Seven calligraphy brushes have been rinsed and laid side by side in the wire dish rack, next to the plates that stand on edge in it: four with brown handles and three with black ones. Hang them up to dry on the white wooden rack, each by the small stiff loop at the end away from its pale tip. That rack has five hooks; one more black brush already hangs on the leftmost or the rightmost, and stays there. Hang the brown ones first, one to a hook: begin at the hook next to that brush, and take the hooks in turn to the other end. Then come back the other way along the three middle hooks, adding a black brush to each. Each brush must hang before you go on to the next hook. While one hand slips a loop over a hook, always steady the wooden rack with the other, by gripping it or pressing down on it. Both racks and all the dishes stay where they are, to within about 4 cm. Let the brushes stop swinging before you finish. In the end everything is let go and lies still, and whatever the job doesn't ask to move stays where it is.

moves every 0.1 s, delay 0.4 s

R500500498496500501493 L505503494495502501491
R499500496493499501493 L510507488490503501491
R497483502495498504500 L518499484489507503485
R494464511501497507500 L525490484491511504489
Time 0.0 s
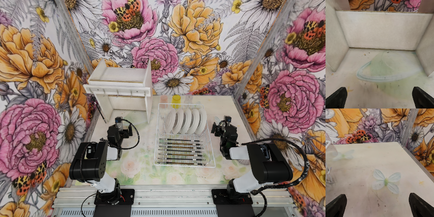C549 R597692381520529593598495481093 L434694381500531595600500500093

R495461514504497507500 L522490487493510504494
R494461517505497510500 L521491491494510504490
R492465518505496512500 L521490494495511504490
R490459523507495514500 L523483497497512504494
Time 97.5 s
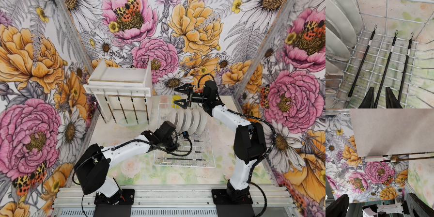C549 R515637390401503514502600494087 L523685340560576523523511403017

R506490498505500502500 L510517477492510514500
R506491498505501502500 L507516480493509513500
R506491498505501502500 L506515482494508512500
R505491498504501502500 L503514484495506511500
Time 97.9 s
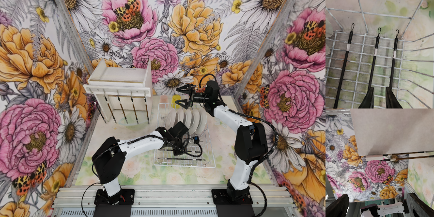C549 R517637390401503514502600494087 L532690334551586508509504400017

R503492499503500502500 L502513485496506510500
R501495499 L499512487497505509500
L499512489498504508500
L497511490498504508500
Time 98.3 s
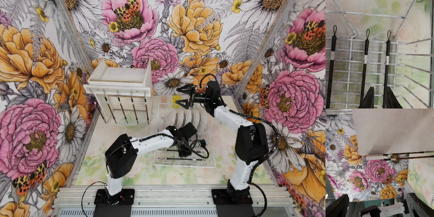C549 R518636390401502515502600496087 L537694331543590501502500400017

R500502501 L497511490498503508500
R500502501 L497511491499503509500
R500502501 L496511491499503509500
L497511492500503508500
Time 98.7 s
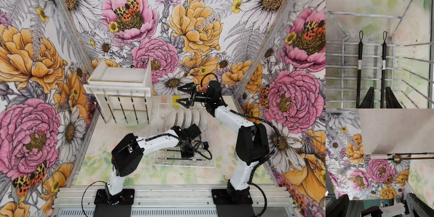C549 R518634389401500514500600499087 L540697329539592497499497400017

L496511493500503508500
L495509493500502507500
L494507493500502506500
L493505493499502506500
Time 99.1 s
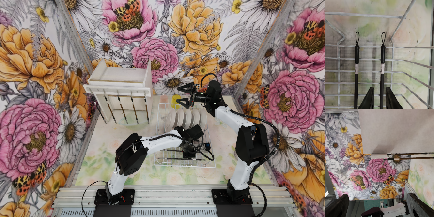C549 R518634389401500514500600498087 L541699329536593496498496400017

L493504493499502505500
L493504493499502505500
L492505492499502505500
L493504493500502505500
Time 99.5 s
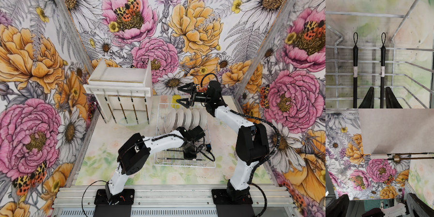C549 R518634389401500514500600498087 L542701329534594496498496400017

L495504495500502503500
L497503498
L498502500
L499502500
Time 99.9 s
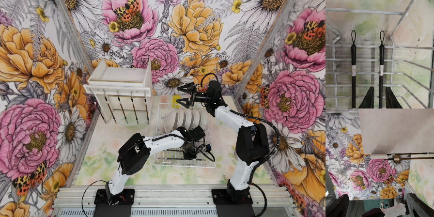C549 R518634389401500514500600498087 L541701328532595495498496400017

L499502501
hold
hold
hold
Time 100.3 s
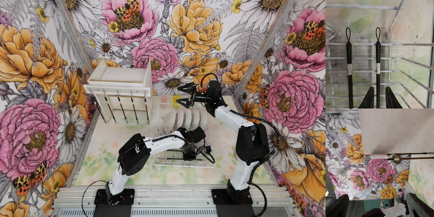C549 R518634389401500514500600498087 L541701327530595495496496400017

hold
L500504500500500501500
L500506500500500502500
L501510500500500504500
L501511501500500504500
L502509502501500504500
L504505502501500503500
L505500502
L505500501501500501500
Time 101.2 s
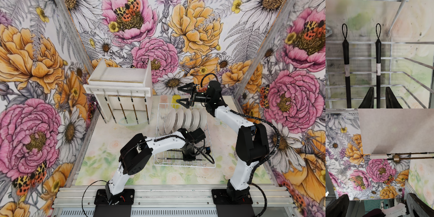C549 R518634389401501514500600498087 L540705327527596494496495400017

L503501501501500502500
L504502501
L504502501501500502500
L503501500
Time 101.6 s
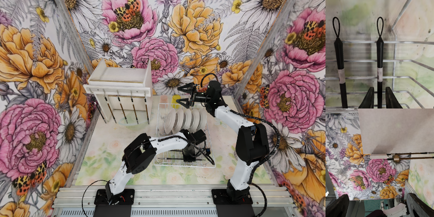C549 R518634389401501514500600498087 L540708327523597494496495400017

L503500500501500502500
L502499500
L502498500
L501497500
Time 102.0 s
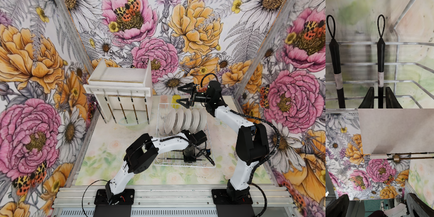C549 R518634389401501514500600498087 L540710328521598495496495400017

L501497500
L501497500
L501498500
hold
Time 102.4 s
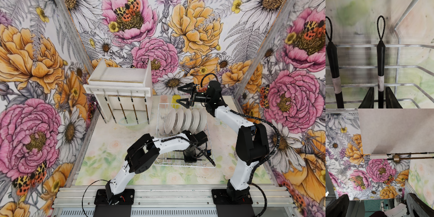C549 R518634389401501514500600498087 L541711327519598495496496400017

hold
hold
L501500500500499499483
L501500500500499499483
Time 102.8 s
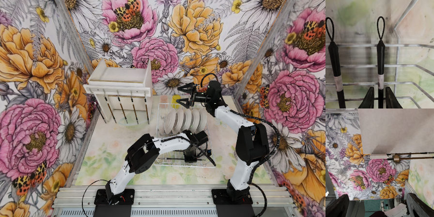C549 R518634389401501514500600498087 L541710327519598495495496400017

L501500500500499499495
L501500500500500499495
L501500500500500499495
L503492501501500498495
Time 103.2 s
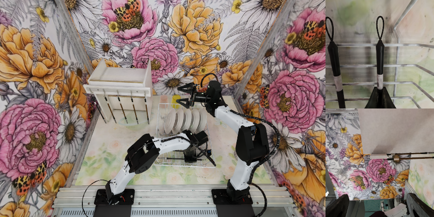C549 R518634389401501514500600498087 L541710327519598495495496400006

L505483502502500496495
L506468502504500492495
L507454503506499489495
L507449504506499488495
L504442504508498486495
L500443504509497487495
L496443504509496487495
L495457503507497490495
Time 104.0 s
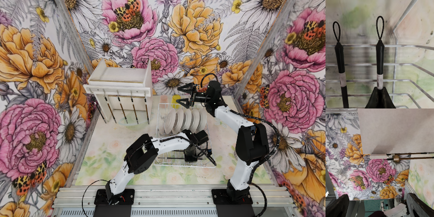C549 R518634389401501514500600498087 L542706328522598497496498400006

L493459507508493491495
L492459511510490491495
L491457513511488491495
L490450518514485488495
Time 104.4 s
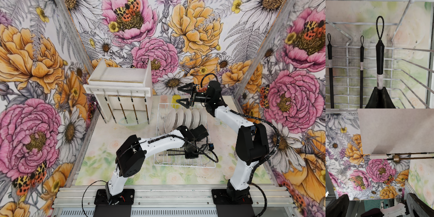C549 R518634389401501514500600498087 L542691329533594504499505400006

L491447522515483487495
L492458519513486489495
L491460522513485488495
L487460525515483487495
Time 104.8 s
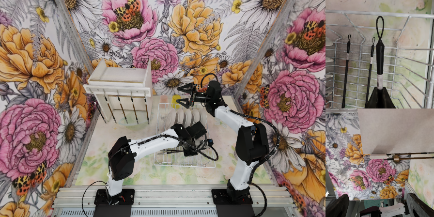C549 R518634389401501514500600498087 L540681331538591514507513401006

L481459528516481485495
L479455530518480482495
L475456531518481481495
L471459534519481480495
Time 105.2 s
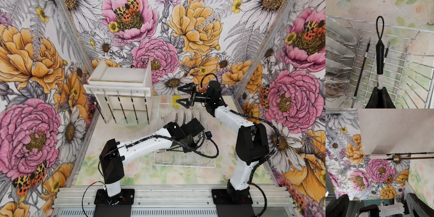C549 R518634389401501514500600498087 L538671335543585529521522405006

L468464534518482480495
L466466533518482480495
L465466531518483480495
L465466530519484480495
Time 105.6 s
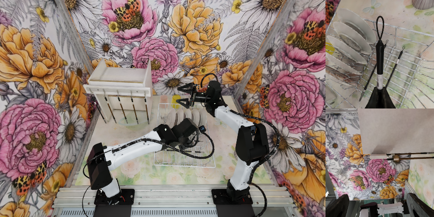C549 R518634389401501514500600498087 L531664341546576547539530413006

L463467529519485479495
L462468528519486479495
L461469527519487479495
L462469526520487479495
